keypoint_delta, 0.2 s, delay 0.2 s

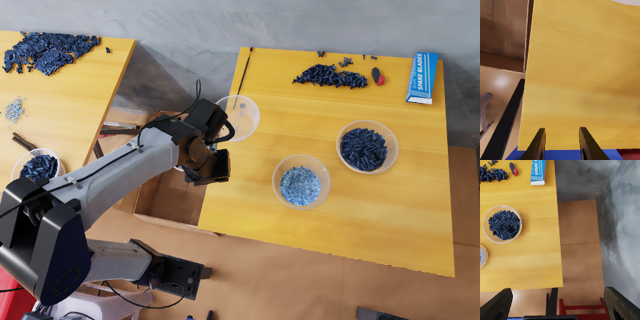R 406 410 111, 11 88 45, 97 1 -25, 92. L -134 667 220, 15 99 -1, 99 -15 6, 35. Camera 1221, -11 92 37, 99 12 0

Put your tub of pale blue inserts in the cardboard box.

R500500500 L548487475515494520510502500
